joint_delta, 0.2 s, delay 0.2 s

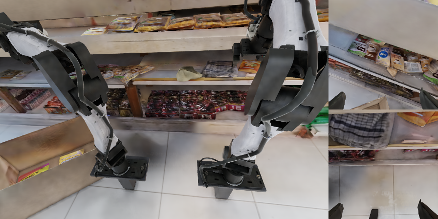R joints -14 78 99 -84 -5 -11, 278 -263 486, 48 -2 -88, -3 -100 1, 92. L joints 61 82 90 -49 40 20, 277 483 520, 84 20 -50, 30 -95 13, 91. Camera -264 -36 736, 74 14 -66, 12 -99 -7

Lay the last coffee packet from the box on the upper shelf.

R500500500500500500501 L549485396503504574501
